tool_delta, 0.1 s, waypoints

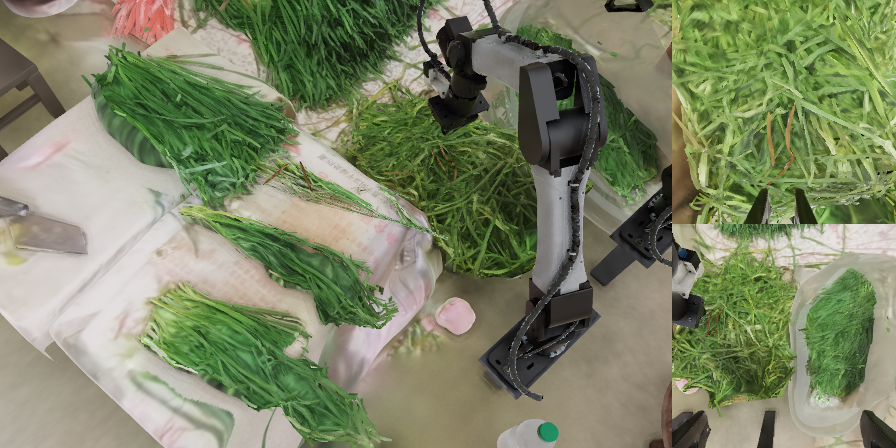R 464 633 735, -28 89 36, 76 -2 65, 93. L 227 936 696, -3 100 8, 91 -1 42, 18. Camera 941, 0 89 46, 100 0 0

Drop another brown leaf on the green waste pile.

R500500500 L498452493502496498501
